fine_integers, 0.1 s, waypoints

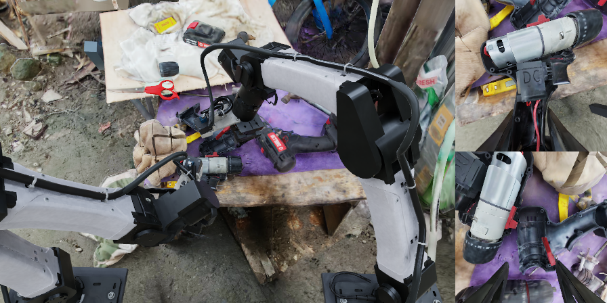R 368 -4 66, 4 28 -96, 87 46 17, 64. L 199 86 23, 61 -15 -78, -27 -96 -3, 43. Camera -117 -5 703, 56 1 -83, 2 -100 0
36771,-419,6580,-15188,-25939,-4067,6363,19852,8588,2319,28781,-4159,10118,4282

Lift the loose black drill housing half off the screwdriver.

37663,-3324,7377,-16055,-26136,-4032,6440,19863,8600,2327,28714,-4217,10067,0
